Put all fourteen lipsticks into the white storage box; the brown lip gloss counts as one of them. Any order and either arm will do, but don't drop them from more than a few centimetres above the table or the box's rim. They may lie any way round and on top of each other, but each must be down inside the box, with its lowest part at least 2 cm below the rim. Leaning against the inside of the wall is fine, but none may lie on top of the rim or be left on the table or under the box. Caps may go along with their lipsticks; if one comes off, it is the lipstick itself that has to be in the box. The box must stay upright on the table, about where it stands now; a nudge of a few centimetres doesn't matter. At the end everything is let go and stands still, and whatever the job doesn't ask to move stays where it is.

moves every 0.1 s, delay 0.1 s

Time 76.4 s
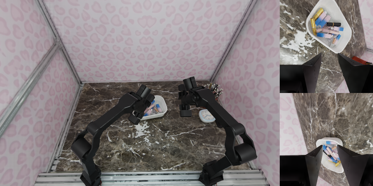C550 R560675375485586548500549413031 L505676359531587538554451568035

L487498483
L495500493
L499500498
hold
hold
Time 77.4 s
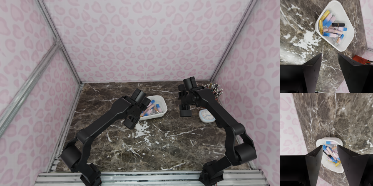C550 R560675375485586548500549413031 L502676355531587538554451568035

hold
hold
hold
hold
hold
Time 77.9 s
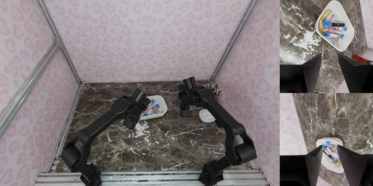C550 R560675375485586548500549413031 L502676355531587538554451568035

done
